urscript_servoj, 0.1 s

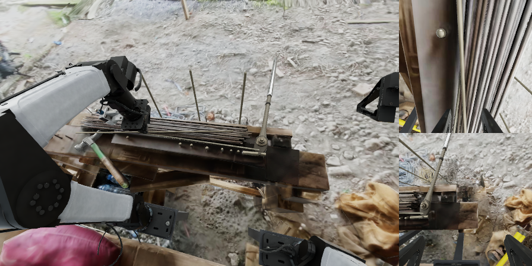R joints -12 77 97 -85 -6 -12, 274 -271 302, 44 1 -90, 1 -100 -1, 95. L joints 11 91 65 -62 0 -86, 275 287 90, 4 1 -100, 99 14 4, 37. Camera 54 2 563, 42 18 -89, 20 -97 -10
servoj([-0.2154, 1.3454, 1.6988, -1.4775, -0.1064, -0.2042]) # right
rq_move(0) # right
servoj([0.2005, 1.5895, 1.1342, -1.0805, 0.0071, -1.5090]) # left
rq_move(156) # left

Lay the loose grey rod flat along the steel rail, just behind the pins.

servoj([-0.1860, 1.3582, 1.6748, -1.4379, -0.0915, -0.1728]) # right
servoj([0.2032, 1.6205, 1.1341, -1.1158, 0.0068, -1.5303]) # left
rq_move(160) # left
